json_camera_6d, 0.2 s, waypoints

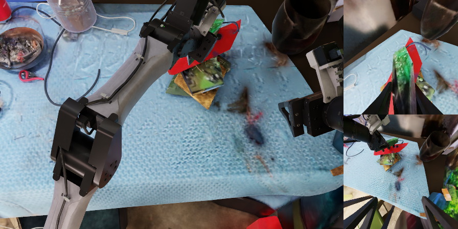R 254 -29 680, -27 -27 93, 94 -30 18, 91. L 72 -186 875, 36 -20 91, 78 60 -17, 40. Camera 847, 2 -44 -90
{"right": {"position": [0.254, -0.029, 0.680], "rotation": [-0.230, -0.916, -0.329, 0.936, -0.300, 0.182], "gripper": 0.091}, "left": {"position": [0.072, -0.186, 0.875], "rotation": [0.511, -0.776, -0.369, 0.782, 0.598, -0.174], "gripper": 0.040}}

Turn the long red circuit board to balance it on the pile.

{"right": {"position": [0.254, -0.029, 0.680], "rotation": [-0.230, -0.916, -0.329, 0.936, -0.300, 0.182], "gripper": 0.092}, "left": {"position": [0.070, -0.181, 0.891], "rotation": [0.517, -0.783, -0.345, 0.783, 0.596, -0.180], "gripper": 0.000}}
